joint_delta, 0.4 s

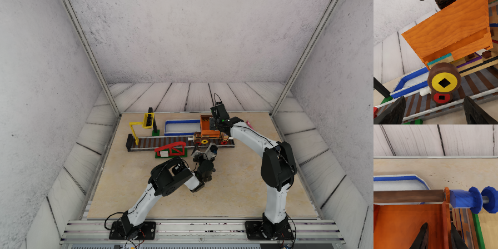R joints 28 114 96 -28 21 18, 506 -112 177, 73 -2 -68, 0 -100 4, 25. L joints -56 132 59 71 -58 26, 390 -26 100, 100 3 -1, 3 -89 -45, 76. Camera -125 54 880, 66 1 -75, 0 -100 -1

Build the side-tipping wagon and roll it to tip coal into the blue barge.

R506465516468498505501 L480490479510483500501
